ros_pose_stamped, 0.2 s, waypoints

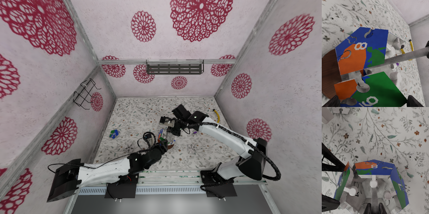R 238 8 199, 12 53 -84, 98 -22 0, 10. L 179 49 137, 75 -49 -45, -1 -69 72, 76. Camera -56 59 799, 64 0 -77, 0 -100 0
right_pose: {position: {x: 0.2383, y: 0.0081, z: 0.1993}, orientation: {x: -0.749, y: -0.599, z: -0.222, w: 0.178}}
right_gripper: {position: 0.0096}
left_pose: {position: {x: 0.1791, y: 0.0491, z: 0.1366}, orientation: {x: 0.838, y: 0.156, z: 0.378, w: 0.361}}
left_gripper: {position: 0.0763}

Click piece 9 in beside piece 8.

right_pose: {position: {x: 0.2296, y: -0.0016, z: 0.1789}, orientation: {x: -0.764, y: -0.598, z: -0.176, w: 0.166}}
right_gripper: {position: 0.0000}
left_pose: {position: {x: 0.1793, y: 0.0484, z: 0.1385}, orientation: {x: 0.836, y: 0.158, z: 0.379, w: 0.364}}
left_gripper: {position: 0.0356}
